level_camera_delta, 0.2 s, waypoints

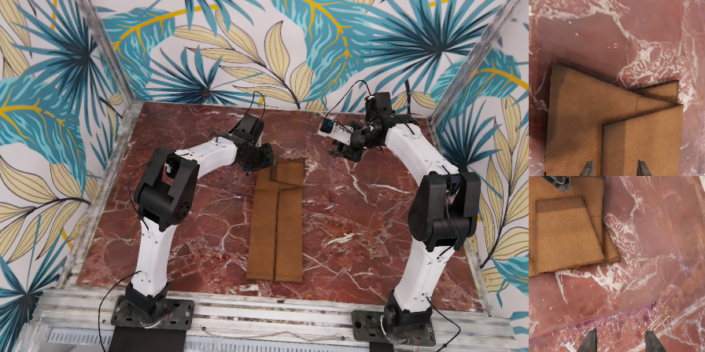R 227 744 584, -47 80 36, 30 -24 92, 34. L 31 830 585, 49 81 32, 86 -51 -2, 30. Camera 884, 2 84 54, 100 -2 0

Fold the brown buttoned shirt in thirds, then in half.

R498500501500499499501 L456450492508505508511
